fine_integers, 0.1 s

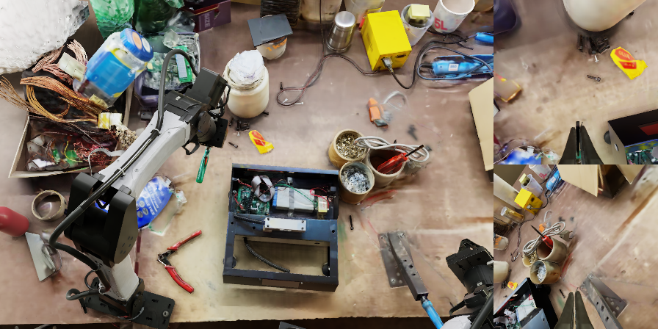R 270 -402 234, 77 1 -64, -39 -79 -48, 0. L 407 154 117, 28 -5 -96, 1 -100 5, 2. Camera 19 -42 1019, 35 10 -93, 27 -96 0
26994,-40178,23441,-24723,8462,-11594,0,40718,15377,11715,30584,210,4440,246

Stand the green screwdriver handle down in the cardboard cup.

27002,-40159,23429,-24729,8462,-11575,0,42060,10687,17308,29647,-1713,7260,0
